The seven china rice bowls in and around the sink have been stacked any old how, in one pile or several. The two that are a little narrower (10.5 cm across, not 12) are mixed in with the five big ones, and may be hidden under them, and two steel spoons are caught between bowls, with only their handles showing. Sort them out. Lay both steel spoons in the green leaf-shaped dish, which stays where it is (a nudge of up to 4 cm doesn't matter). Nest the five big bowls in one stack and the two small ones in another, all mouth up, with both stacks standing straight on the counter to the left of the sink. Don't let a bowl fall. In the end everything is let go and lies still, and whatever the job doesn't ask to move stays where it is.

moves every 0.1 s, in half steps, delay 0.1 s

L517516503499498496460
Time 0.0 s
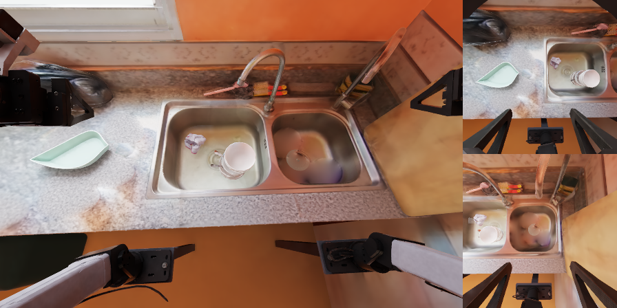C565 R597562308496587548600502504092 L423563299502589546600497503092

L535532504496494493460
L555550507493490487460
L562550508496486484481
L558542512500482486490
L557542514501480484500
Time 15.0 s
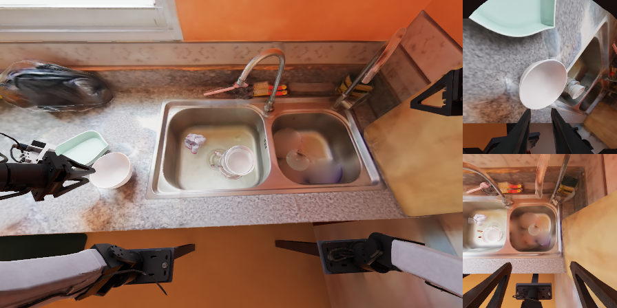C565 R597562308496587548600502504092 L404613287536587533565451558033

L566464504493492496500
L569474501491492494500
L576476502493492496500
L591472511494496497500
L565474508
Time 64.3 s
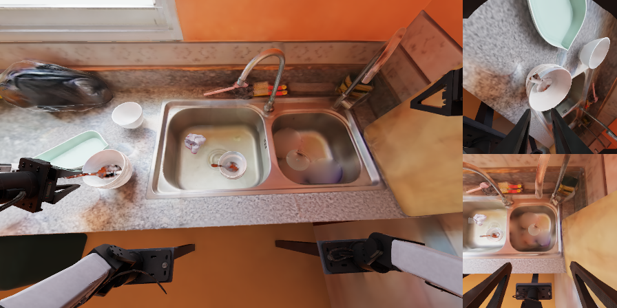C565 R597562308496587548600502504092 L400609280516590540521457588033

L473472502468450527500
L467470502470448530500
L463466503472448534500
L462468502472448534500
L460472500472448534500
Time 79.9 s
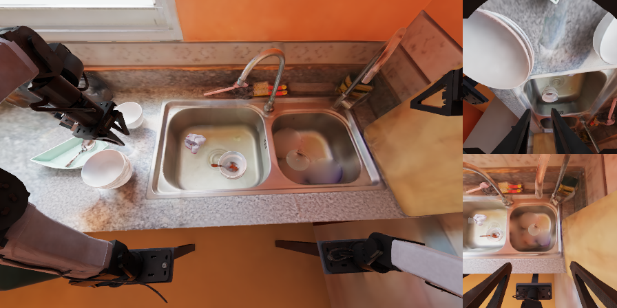C565 R597562308496587548600502504092 L425607310524597496520498598033

L569522518523570489500
L571526519524568487500
L569538518523568486500
L569544521523568486500
L569550524524568484500
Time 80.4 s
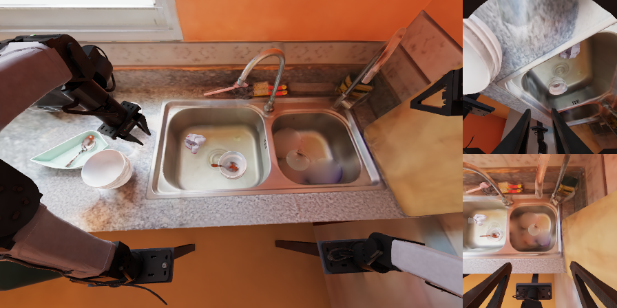C565 R597562308496587548600502504092 L437611313528596496551488585033

L572558524521568484500
L571564522520568483500
L571566522520568483500
L571564522523568483500
L572562521523570483500
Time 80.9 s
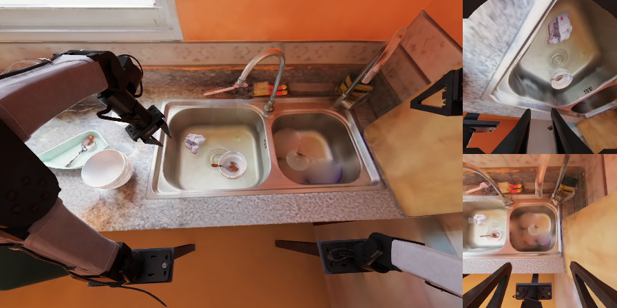C565 R597562308496587548600502504092 L450619316533594494574478564033

L574562519523570483500
L574562519521570482500
L574562519521568482500
L574560522521568482500
L575556527525568480500
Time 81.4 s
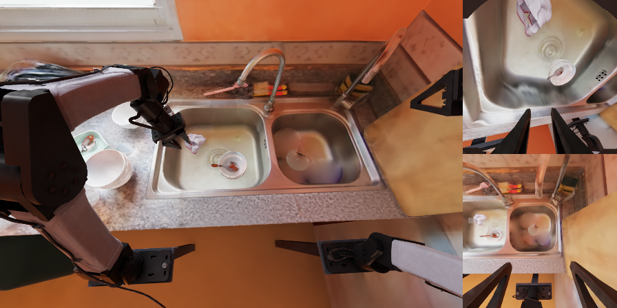C565 R597562308496587548600502504092 L462630319536592487589470535033

L577550531527568479500
L578548532527568479500
L577548531527568479500
L576550528527570479500
L575550524524568479500
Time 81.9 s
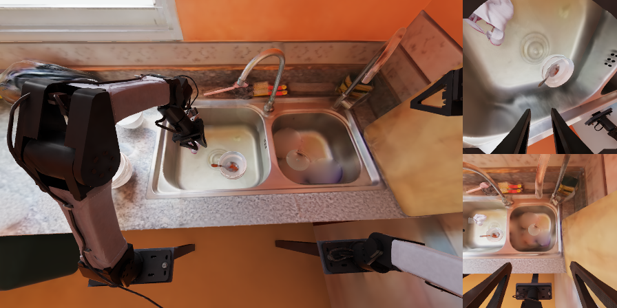C565 R597562308496587548600502504092 L475639323538591483592462502033

L557538520520554480500
L551534517518550482500
L547530515518546482500
L548532517517546483500
L544532510514542483500
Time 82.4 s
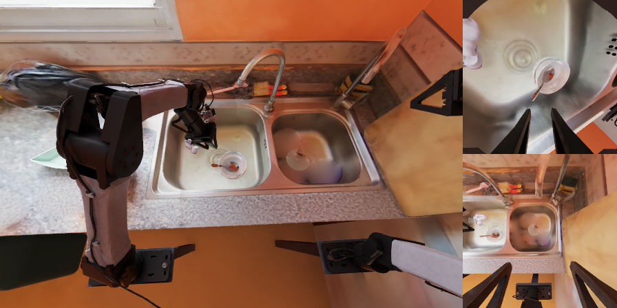C565 R597562308496587548600502504092 L484644326538590481588458479033

L535532504511536486500
L525530503510530487500
L524530504510526487500
L524530507510524487500
L525530506510524487500
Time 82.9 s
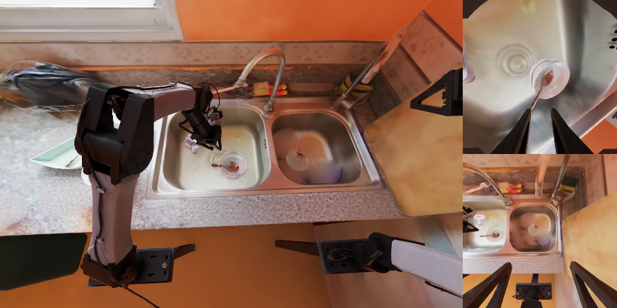C565 R597562308496587548600502504092 L487648326538590478585457471033

L525530506510524487500
L524528507510522487500
L523522506510520487500
L520518506510518487500
L518514504508518489500
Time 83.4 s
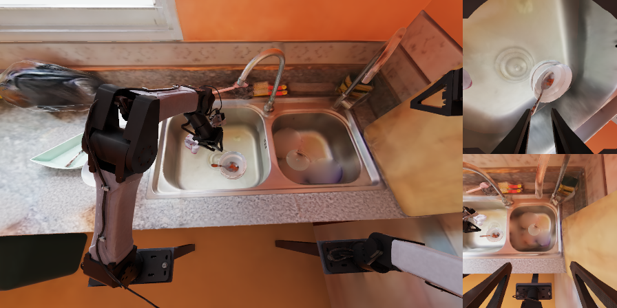C565 R597562308496587548600502504092 L488650327538590479584457468033

L517514503507518487500
L517514500506518489500
L517514500506518489500
L516514501506516491500
L511508503506514491500
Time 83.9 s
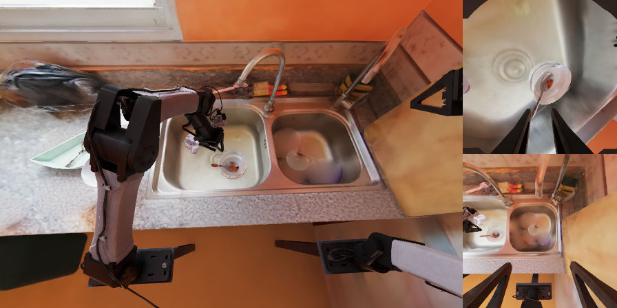C565 R597562308496587548600502504092 L489652327540589478582455464033

L507502504506510494500
L503498503503504497500
hold
hold
hold
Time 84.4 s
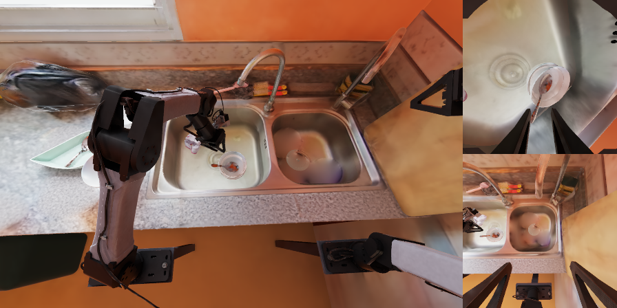C565 R597562308496587548600502504092 L490652327541588478579453460033

L494518497500500500500
L493536496501500499500
L490560490500500497500
L489582480497498497500
L494582475
L501568479
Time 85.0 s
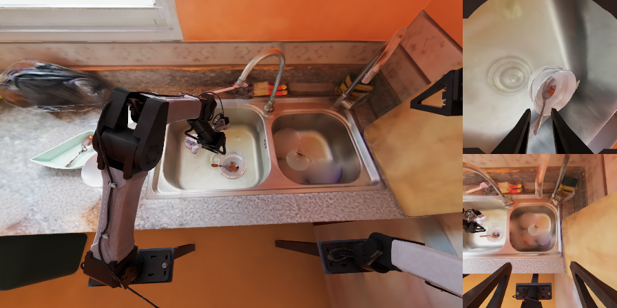C565 R597562308496587548600502504092 L491661326542588478578452458033

L503540489
L501520493
L499512490
L496512484
L496512482493498501500
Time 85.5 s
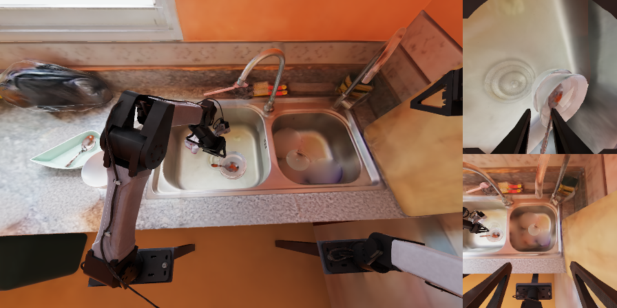C565 R597562308496587548600502504092 L491665327544588481577453457033

L494512480493496501500
L496510482494496503500
L496508487494498503500
L500500497499498501466
L500498503500498500466
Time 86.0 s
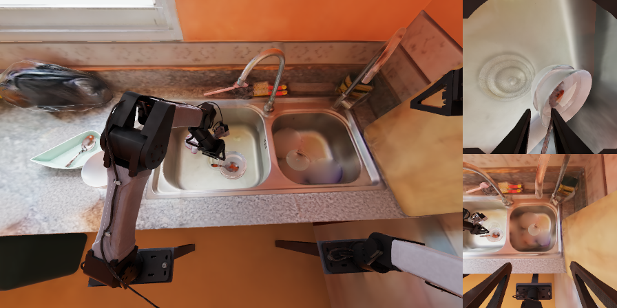C565 R597562308496587548600502504092 L491667325543588479577452459013

L500498503500498500486
L496500504
L494502506
L494502506
L493478504
L493456504
L492418503
L489380503
